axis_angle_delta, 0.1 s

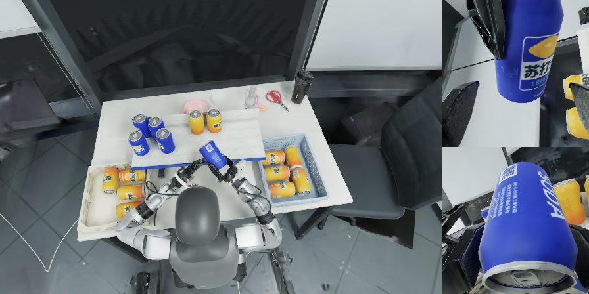R 298 -56 254, 74 63 23, 66 -66 -36, 66. L 301 0 251, 48 -79 38, 54 -7 -84, 84. Camera -177 -47 1070, 55 -3 -84, -9 -100 -2

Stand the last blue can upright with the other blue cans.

right position: 0.0 0.0 0.0; rotation: 0.58 -0.09 0.81 0.4; gripper: 3.9
left position: 0.3 -0.5 0.2; rotation: -0.72 0.57 0.39 0.2; gripper: 8.5
